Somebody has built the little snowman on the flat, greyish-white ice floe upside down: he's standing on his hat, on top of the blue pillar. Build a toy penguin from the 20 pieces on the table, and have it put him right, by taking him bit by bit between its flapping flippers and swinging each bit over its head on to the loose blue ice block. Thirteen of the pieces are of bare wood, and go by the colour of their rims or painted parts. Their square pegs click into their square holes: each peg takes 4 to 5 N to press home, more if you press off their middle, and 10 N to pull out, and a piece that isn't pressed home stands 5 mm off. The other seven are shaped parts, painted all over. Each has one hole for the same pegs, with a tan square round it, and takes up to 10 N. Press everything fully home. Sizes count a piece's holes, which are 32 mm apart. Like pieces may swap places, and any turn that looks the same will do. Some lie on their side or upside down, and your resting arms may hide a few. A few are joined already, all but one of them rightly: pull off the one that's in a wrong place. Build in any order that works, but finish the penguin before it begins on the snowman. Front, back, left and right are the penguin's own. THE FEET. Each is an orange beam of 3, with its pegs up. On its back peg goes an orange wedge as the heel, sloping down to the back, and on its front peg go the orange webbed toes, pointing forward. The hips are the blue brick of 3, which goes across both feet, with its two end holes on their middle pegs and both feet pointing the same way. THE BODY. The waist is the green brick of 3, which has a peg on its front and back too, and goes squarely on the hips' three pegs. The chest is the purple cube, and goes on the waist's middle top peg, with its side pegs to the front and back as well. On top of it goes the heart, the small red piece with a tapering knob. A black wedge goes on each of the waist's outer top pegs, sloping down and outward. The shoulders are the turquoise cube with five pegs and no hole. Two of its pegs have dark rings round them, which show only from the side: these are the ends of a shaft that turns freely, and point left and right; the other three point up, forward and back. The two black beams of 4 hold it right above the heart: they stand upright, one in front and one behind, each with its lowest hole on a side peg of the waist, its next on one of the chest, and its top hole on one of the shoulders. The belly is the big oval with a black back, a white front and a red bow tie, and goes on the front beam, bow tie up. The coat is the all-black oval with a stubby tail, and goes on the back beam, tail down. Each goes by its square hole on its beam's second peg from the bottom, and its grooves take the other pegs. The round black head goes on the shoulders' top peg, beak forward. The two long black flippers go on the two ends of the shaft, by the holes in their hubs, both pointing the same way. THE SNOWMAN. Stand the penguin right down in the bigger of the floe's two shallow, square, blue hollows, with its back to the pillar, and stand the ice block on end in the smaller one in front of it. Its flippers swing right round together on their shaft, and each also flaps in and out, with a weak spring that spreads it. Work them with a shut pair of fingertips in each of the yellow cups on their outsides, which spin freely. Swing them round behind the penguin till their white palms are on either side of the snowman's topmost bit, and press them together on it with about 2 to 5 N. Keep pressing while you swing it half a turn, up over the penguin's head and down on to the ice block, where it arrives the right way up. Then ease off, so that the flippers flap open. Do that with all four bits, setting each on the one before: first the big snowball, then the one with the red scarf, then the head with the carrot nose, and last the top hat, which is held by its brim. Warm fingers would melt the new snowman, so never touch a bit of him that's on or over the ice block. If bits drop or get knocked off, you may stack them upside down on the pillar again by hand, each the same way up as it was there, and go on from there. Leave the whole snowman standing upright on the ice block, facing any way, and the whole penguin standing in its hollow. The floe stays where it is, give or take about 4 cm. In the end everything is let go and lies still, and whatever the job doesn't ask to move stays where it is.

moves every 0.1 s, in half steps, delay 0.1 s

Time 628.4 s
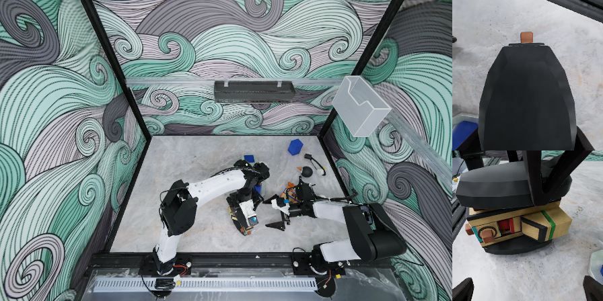C548 R543701334406534501501500600098 L516689335504599490406500465078

L498520501497500505490
L498520501497500505490
L498520501497500505490
L497520500497500505490
L497520500497500505490
L497516500497500505490
L500510500
L500510500
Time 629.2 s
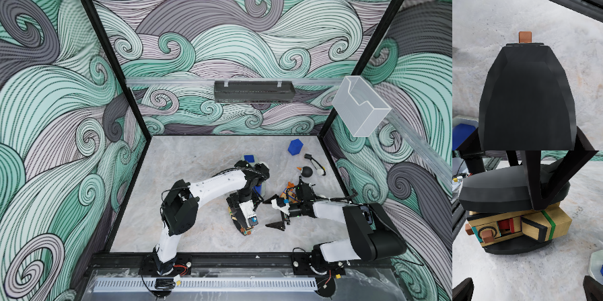C548 R543701334406534501501500600098 L516690335503599489406499465078

L500508500
L500510500
L500510500
L500508500
L500510500
L500508500
L500508500
L500510500
L500512500
L500514500
L500514500
L500514500
L500514500
L500514500
L500514500
L500514500
L498510501
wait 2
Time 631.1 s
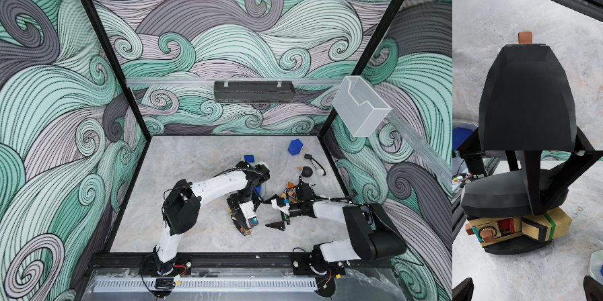C548 R543701334406534501501500600098 L516692335502599488406498465078

L497510500
L497518500498500504490
L492528499497500508490
L487538498495500512490
L485546497495500515490
L482554497494500518490
L482554497493500517490
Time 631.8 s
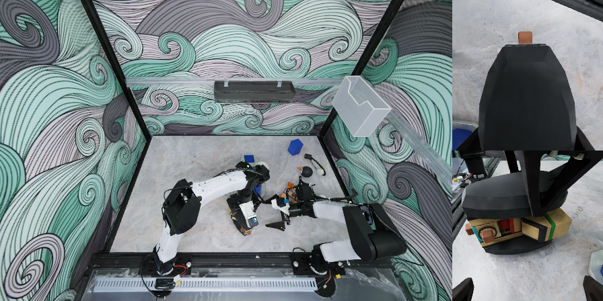C548 R543701334406534501501500600098 L516692335502599488406498465078

L483552496493500514490
L483552496495500515490
L483552496497500515490
L482552497497500518490
L482552497497500521490
L482552497494500521490
L480552496493500522490
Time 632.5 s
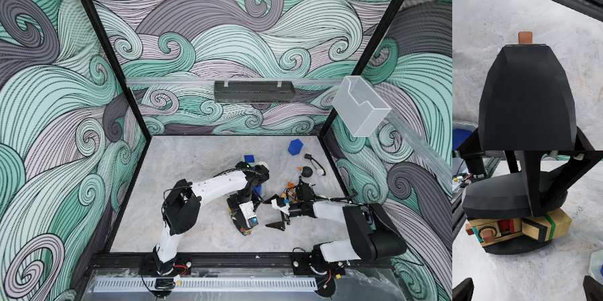C548 R543701334406534501501500600098 L516692335502599488406498465078

L482552494491500521490
L482552494490500516490
L482552494493500517490
L480552496496500517490
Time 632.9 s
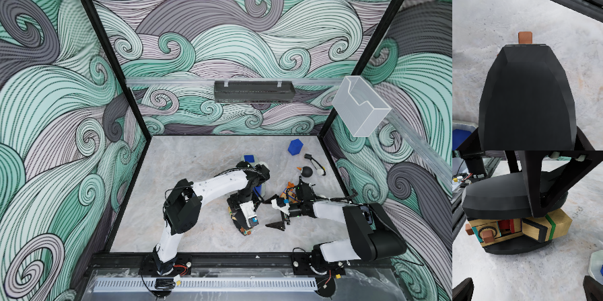C548 R543701334406534501501500600098 L516692335501599487406497465078

L483544496496502514490
L487534498498500510490
L493518498500500506490
L499502498500500500490
L500494500
L500486500
L500488500
L500492500
